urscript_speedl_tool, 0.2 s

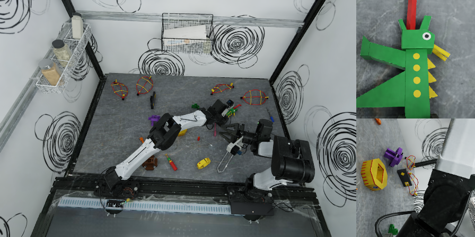R 220 782 446, -93 9 35, 0 -97 25, 42. L 277 916 613, 57 69 45, 63 -1 -77, 21. Camera 930, 1 84 55, 100 -1 0

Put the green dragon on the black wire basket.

speedl(in_tool([-0.001, 0.005, 0.009, 0.00, -0.01, 0.01]), a=5) # right
rq_move(137) # right
speedl(in_tool([-0.048, -0.033, -0.128, -0.37, -0.05, 0.21]), a=5) # left
rq_move(255) # left
